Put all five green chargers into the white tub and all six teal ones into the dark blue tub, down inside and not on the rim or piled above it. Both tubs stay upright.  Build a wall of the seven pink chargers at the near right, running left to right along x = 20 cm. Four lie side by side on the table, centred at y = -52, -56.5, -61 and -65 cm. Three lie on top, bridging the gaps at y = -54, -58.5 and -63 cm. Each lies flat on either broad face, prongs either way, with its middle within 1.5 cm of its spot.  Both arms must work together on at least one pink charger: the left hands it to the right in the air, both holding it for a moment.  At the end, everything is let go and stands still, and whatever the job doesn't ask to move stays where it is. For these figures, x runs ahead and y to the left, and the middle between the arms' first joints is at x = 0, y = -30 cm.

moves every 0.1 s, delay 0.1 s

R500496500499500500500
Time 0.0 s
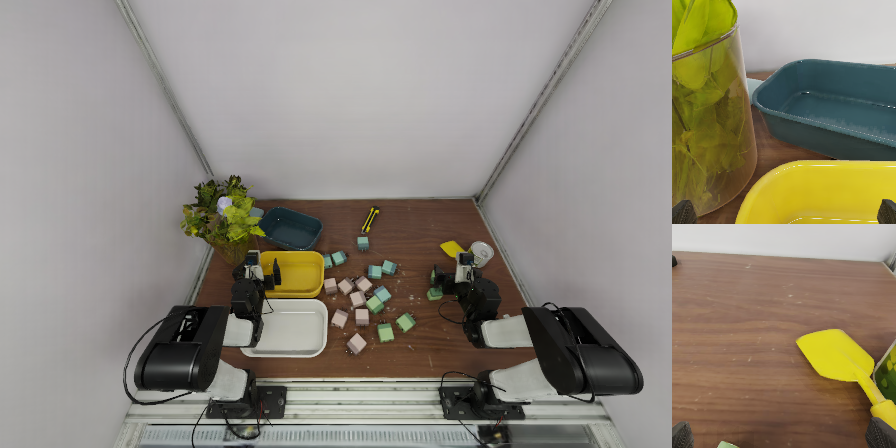C550 R593676356501533594600497500092 L432668357491519598599509508092

R500492500498500500500
R485478497500495502500
R470464495504491503500
R448461485507480505500
R433466477508472507500
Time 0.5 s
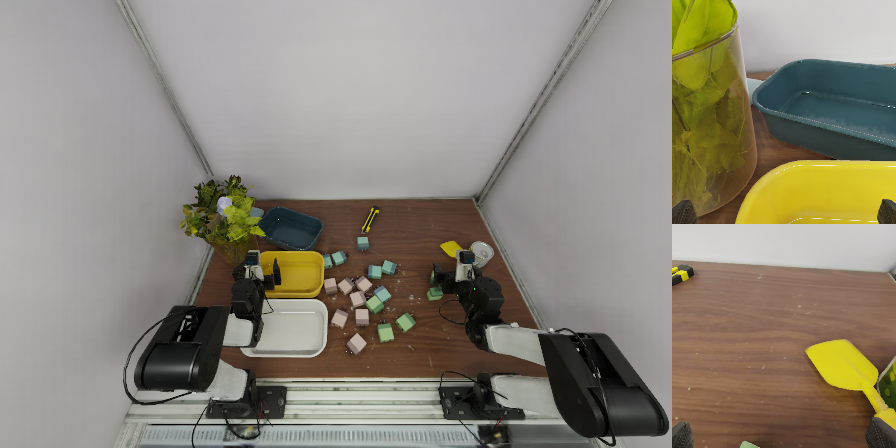C550 R587669354496530595600498505092 L432668357491519598599509508092

R427467473511465507500
R424466471513462508500
R424462474514461508500
R423454476516462509500
R430455478514467508500
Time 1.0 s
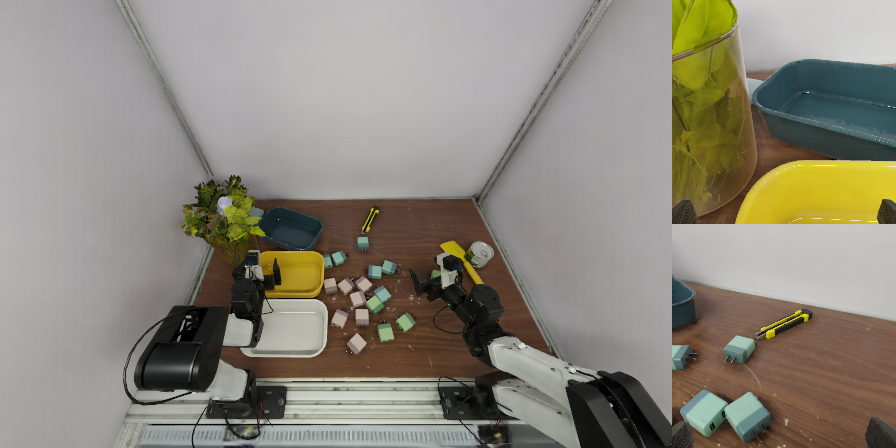C550 R560656346454516587589503546092 L432668357491519598599509508092

R438456482513473507500
R454461487511481506500
R467468491509488505500
R483479495506494503500
R493486497504498502500
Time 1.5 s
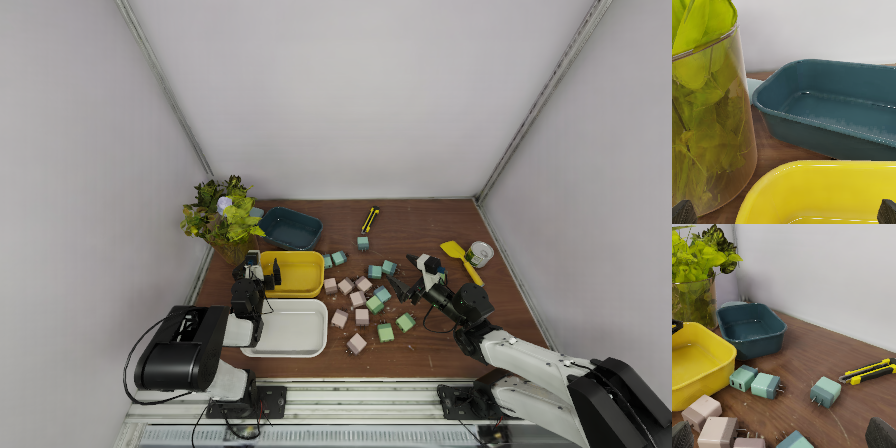C550 R540647339430505571571502570092 L432668357491519598599509508092

R498489500503500502500
R499489500503500502500
R499489500503499502500
R499489500503499502500
R499489500503499502500
R498489500503500502500
R498489499503499502500
R499489500503500502500
R499489500503500502500
R499489500503500502500
R499489500503500502500
R499489500503499502500
R499489500503499502500
R495493498500500499479 L504498492
R491498497497500497479 L508497484
R485504493492499494489 L517483475503503498500
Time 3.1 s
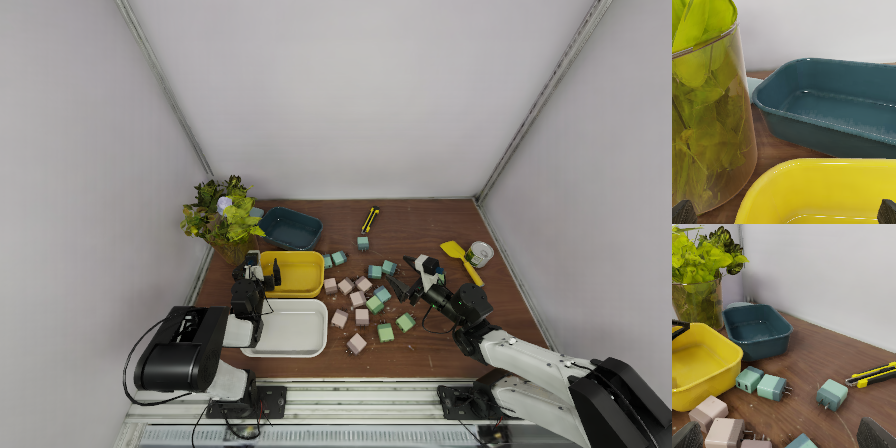C550 R538647338428505570570502571078 L433668355491520598599509507092

R483509493489499492500 L525470472508505497500
R482514491486499489500 L530457475512507495500
R482518490485499487500 L532455479512508494500
R483521490483498484500 L529455486511507494500
R484524490482498482500 L526456491509506494500
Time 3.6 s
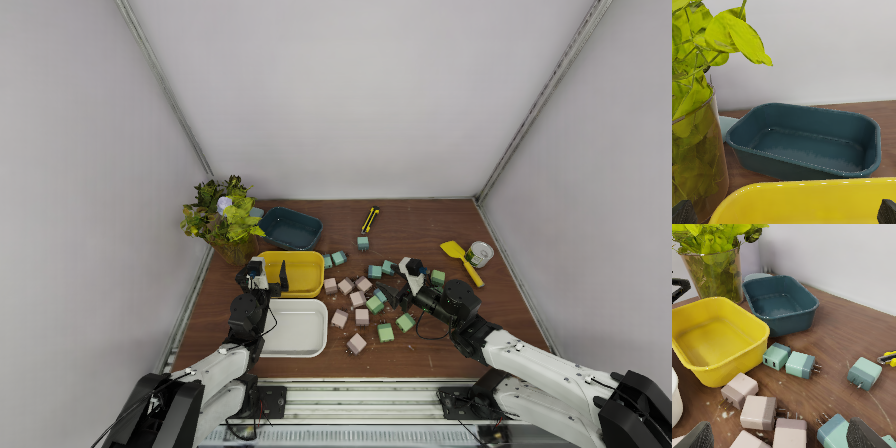C550 R530650333426522563566507575072 L445651346503503600600505497092

R486525489482497480500 L520464496506503495500
R486529487481496478500 L516467499505502495500
R486530486481495476500 L508481500502500497500
R487528484481494475500 L502493501500500499500
R487526482482493474500 L499497502
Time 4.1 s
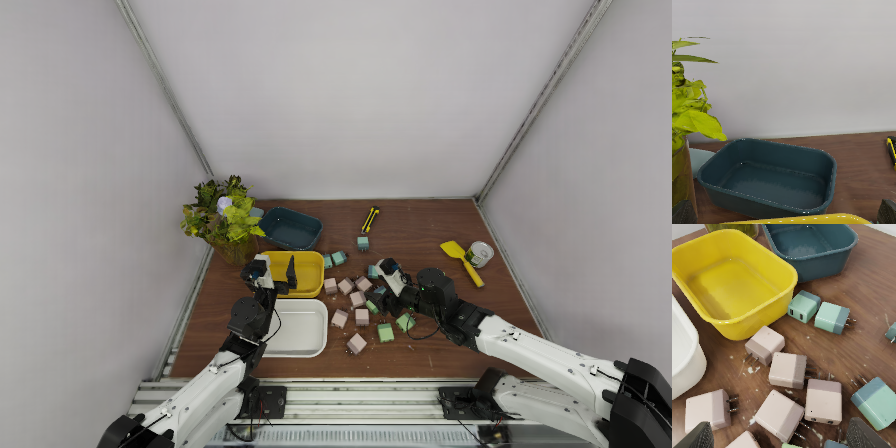C550 R521658329431552550563509578072 L453640343510494599600501490092

R488525481483492473500 L499495502
R488527479484491471500 L500494502
R490528479484490469500 L500493502
R489528478485489467500 L500492502
R489528477485488466500 L500492502
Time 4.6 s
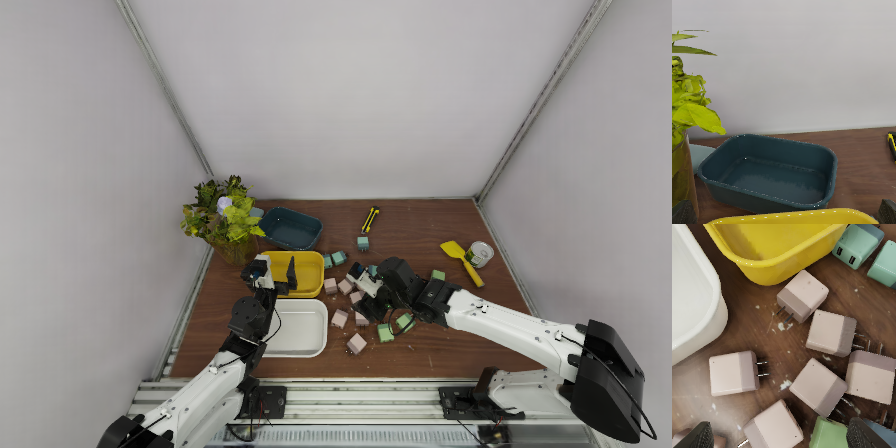C550 R512666323447580529555507583072 L453641343510495599600501490092

R487530478488487467500 L500492502
R487531479489487469500 L500492502
R489529487494491479500 L500492502
R490525495498494488500 L500492502
R499514499500498495500 L500492502
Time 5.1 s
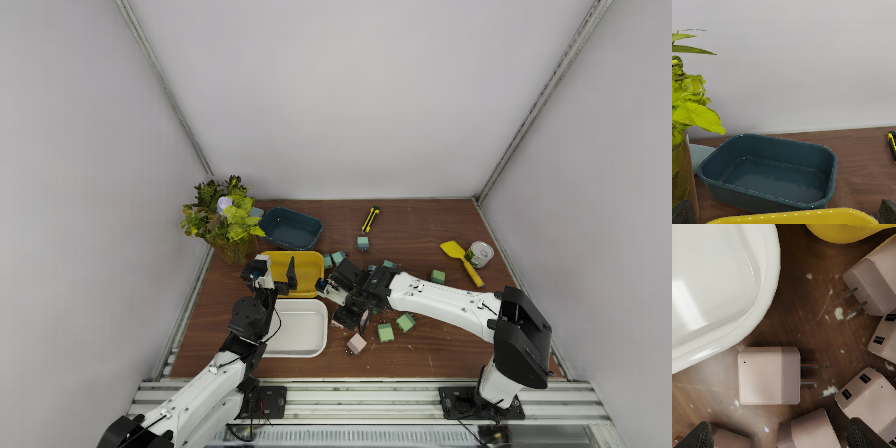C550 R502678318473596511544502590072 L453641343510496599600501490092

R500504502500499499500 L500492502
R499499502 L500492502
R499498501 L500493501
L500496501
hold
